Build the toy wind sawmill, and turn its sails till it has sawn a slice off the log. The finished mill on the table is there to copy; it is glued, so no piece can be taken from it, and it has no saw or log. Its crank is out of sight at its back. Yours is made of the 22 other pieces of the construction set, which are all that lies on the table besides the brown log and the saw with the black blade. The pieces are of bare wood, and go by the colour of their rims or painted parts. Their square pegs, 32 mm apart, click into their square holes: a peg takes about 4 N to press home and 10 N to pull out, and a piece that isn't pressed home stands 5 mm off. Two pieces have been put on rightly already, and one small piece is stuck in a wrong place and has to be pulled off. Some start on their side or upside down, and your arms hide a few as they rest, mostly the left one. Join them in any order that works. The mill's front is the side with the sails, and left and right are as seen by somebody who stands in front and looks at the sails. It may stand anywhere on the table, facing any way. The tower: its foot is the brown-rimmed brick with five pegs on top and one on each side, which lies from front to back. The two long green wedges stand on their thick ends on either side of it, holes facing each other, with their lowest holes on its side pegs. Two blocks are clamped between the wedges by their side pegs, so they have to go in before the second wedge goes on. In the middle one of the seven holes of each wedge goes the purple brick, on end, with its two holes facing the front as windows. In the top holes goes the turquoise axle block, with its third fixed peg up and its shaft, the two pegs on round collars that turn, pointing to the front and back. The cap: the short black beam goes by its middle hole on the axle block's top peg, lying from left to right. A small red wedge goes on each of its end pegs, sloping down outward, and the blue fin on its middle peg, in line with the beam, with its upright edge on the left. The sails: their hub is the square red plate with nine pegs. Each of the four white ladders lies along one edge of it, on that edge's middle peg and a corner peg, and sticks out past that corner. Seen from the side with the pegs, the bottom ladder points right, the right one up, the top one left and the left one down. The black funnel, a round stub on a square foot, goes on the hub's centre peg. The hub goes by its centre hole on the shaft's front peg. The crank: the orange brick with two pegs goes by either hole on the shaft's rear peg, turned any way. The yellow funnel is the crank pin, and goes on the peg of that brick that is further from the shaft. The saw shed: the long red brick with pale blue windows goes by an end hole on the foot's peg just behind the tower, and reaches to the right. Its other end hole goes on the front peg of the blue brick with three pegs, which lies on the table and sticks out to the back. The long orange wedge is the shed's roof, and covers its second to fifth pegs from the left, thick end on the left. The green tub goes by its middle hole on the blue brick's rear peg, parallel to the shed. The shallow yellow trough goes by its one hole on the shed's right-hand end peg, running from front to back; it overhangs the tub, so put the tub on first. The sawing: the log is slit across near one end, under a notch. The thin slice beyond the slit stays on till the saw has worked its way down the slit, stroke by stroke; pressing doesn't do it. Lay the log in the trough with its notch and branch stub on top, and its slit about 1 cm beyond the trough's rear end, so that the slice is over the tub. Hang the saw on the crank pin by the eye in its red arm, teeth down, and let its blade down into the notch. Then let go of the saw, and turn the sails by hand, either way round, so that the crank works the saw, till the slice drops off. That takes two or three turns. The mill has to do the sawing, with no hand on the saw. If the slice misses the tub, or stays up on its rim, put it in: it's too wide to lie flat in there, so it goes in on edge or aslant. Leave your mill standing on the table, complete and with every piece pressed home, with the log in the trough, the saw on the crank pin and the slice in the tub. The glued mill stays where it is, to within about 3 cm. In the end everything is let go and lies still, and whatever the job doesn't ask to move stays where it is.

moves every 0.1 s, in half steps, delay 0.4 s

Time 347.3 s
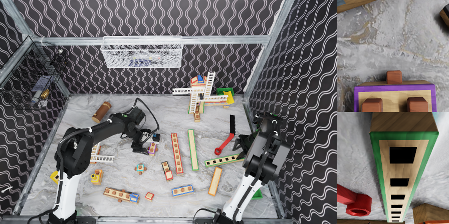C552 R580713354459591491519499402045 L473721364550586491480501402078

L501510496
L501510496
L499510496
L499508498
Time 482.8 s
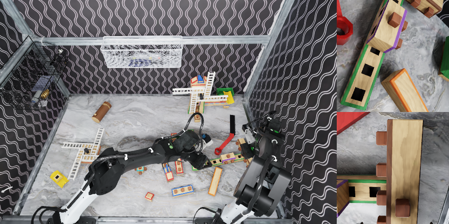C552 R590706350502596528598492520057 L544707339578562499539449424046

L413514454485480540500
L416514457488482536500
L411508453488482536500
L405504452490482539500
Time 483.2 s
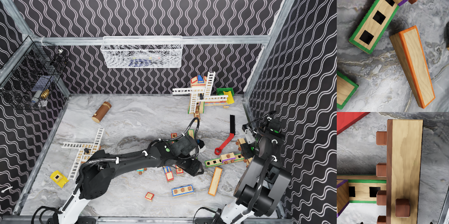C552 R590706350502596528598492520057 L532708330564577499558451435046

L410504457490484537500
L404504456492484537500
L398504454494484540500
L398506456494484540500
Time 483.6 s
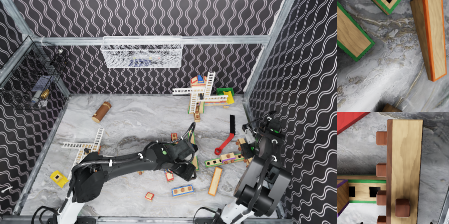C552 R590706350502596528598492520057 L522709324552585499570457443046

L393502457495484540500
L389502458495484540500
L383502456497484543500
L381500458499484543500
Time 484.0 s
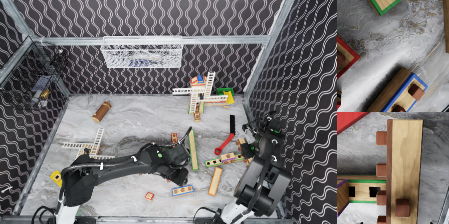C552 R590706350502596528598492520057 L512708318540592498579465449046

L379498457499484543500
L380500462499484543500
L404502472499488535500
L413504477501490533500
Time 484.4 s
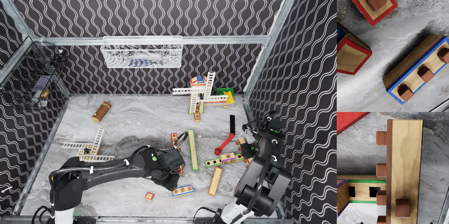C552 R590706350502596528598492520057 L500706313526596499586476455046

L419508478502492532500
L419508476502492530500
L423504479501494527500
L436500485502494523500
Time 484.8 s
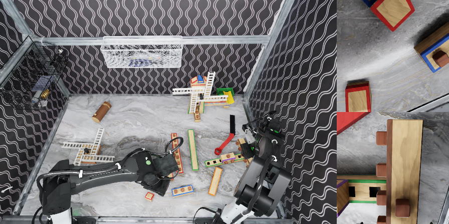C552 R590706350502596528598492520057 L489705308514599500591487461046

L449508488501496519500
L457516491502498517500
L459522491500500516500
L467522493501500513500
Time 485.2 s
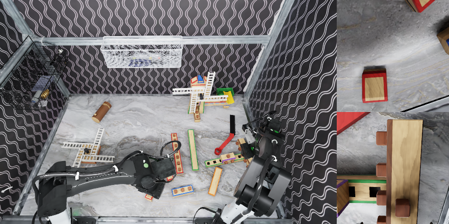C552 R590706350502596528598492520057 L484706306507600501593494463046

L471522494501500513500
L472522495501500511500
L474516495501500511500
L472514495501500513500
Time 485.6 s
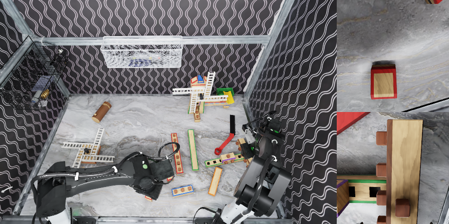C552 R590706350502596528598492520057 L481707305503600500593497464046

L472510495501500513500
L472510495501500513500
L471510494501500513500
L471510494501500513500
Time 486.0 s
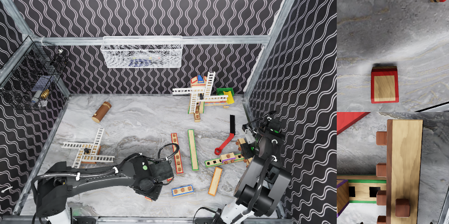C552 R590706350502596528598492520057 L480709305504600500593497464046

L474508495501500511500
L482504497500500508500
L486500496500500506500
L490500497
L494500498
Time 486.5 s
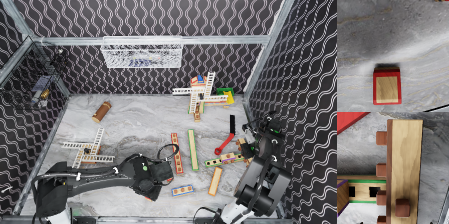C552 R590706350502596528598492520057 L480710305503600501593498464046

hold
hold
hold
hold
